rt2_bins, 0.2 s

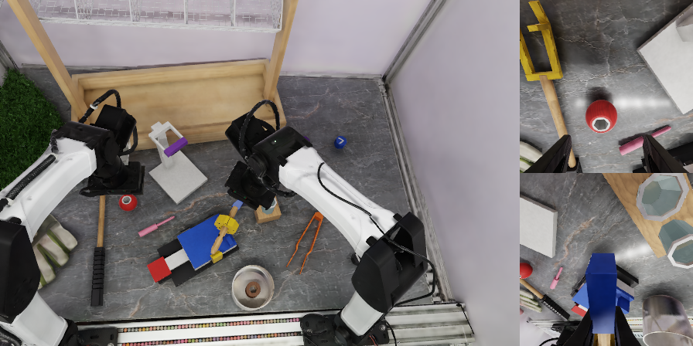R 282 -62 135, -2 26 -96, -46 -86 -22, 18. L 335 205 79, 6 -1 -100, -1 -100 1, 64. Camera 5 -6 865, 42 -13 -90, -6 -99 11

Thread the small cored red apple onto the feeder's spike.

0 128 128 128 128 128 128 255 128 128 128 128 129 128 74
